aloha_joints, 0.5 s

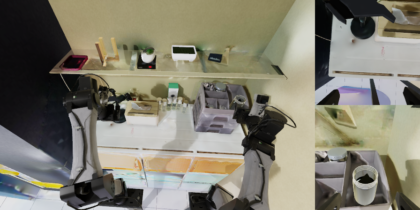R joints -32 59 52 -2 -24 -7, 346 -352 285, 98 -13 -16, -13 -99 4, 78. L joints 17 78 99 -85 7 11, 273 286 254, 44 2 -90, 8 -100 2, 92. Camera -96 41 774, 66 3 -75, 5 -100 1
[0.301, 1.365, 1.736, -1.489, 0.126, 0.191, 1.00, -0.558, 1.030, 0.902, -0.037, -0.413, -0.126, 0.85]

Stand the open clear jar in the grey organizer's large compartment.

[0.301, 1.365, 1.736, -1.489, 0.126, 0.191, 1.00, -0.692, 0.873, 0.874, -0.265, -0.575, -0.176, 1.00]
